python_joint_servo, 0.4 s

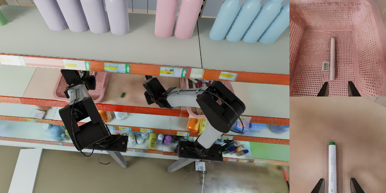R joints 50 96 43 -3 19 15, 281 25 44, 59 21 -78, 45 -89 10, 39. L joints 34 70 32 -8 21 24, 300 360 109, 74 7 -67, 4 -100 -5, 29. Camera -180 34 844, 48 3 -88, 9 -100 1
right.servo_j([0.877, 1.672, 0.756, -0.050, 0.323, 0.268])
right.gripper.move(0.039)
left.servo_j([0.587, 1.226, 0.564, -0.143, 0.359, 0.424])
left.gripper.move(0.029)

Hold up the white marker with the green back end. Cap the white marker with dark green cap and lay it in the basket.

right.servo_j([0.883, 1.696, 0.785, -0.044, 0.307, 0.253])
left.servo_j([0.423, 0.988, 0.383, -0.026, 0.348, 0.271])
left.gripper.move(0.032)
